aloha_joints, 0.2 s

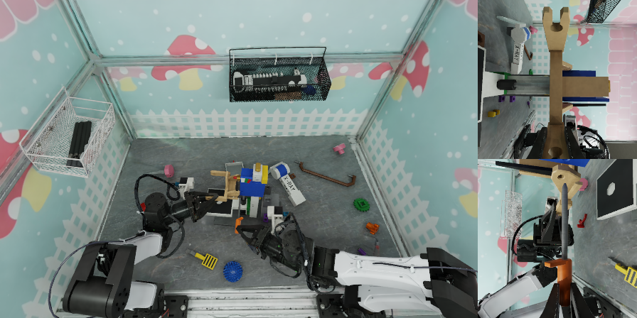R joints 69 67 28 27 13 87, 168 36 211, 54 82 -20, -3 -22 -97, 13. L joints -8 78 20 57 59 -87, 286 123 193, 41 -91 -2, 0 -2 100, 20. Camera -121 48 892, 63 -1 -77, -1 -100 0
[-0.133, 1.368, 0.342, 0.990, 1.030, -1.518, 0.21, 1.209, 1.167, 0.491, 0.475, 0.218, 1.516, 0.14]

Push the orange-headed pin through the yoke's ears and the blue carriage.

[-0.157, 1.379, 0.344, 1.007, 1.008, -1.518, 0.00, 1.209, 1.167, 0.491, 0.475, 0.218, 1.516, 0.00]
